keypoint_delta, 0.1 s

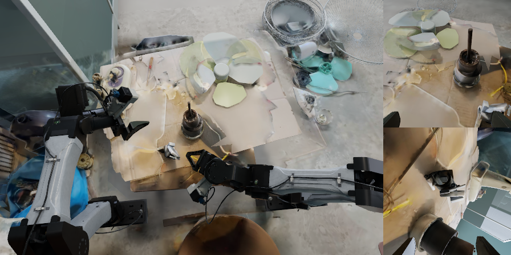R -1 789 163, -69 55 47, -56 -82 14, 63. L -169 680 285, 75 52 40, 47 -1 -88, 91. Camera 894, -1 95 32, 100 2 0

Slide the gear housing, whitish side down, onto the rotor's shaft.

R490501505494495499499502494 L500500500502500496498500504
